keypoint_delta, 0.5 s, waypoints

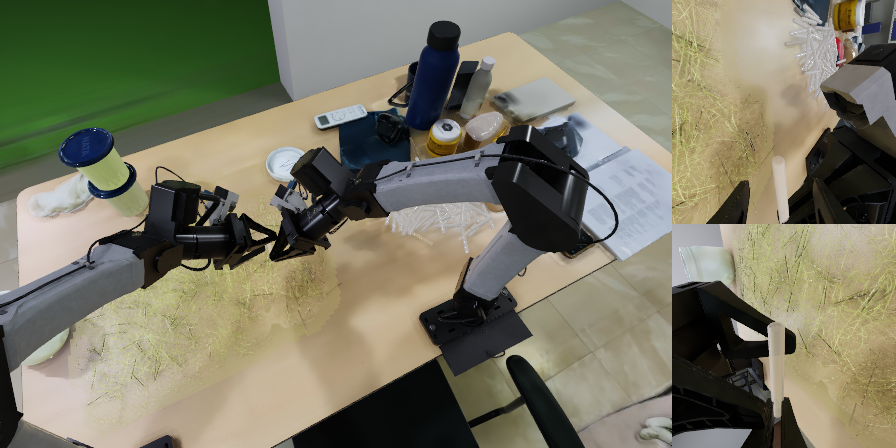R -117 618 311, -73 58 -34, 54 81 23, 7. L -141 616 340, 74 58 33, 58 -80 10, 46. Camera 742, -1 85 52, 100 1 0

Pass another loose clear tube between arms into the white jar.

R501500500503506502495495498 L501500500472537497526462507
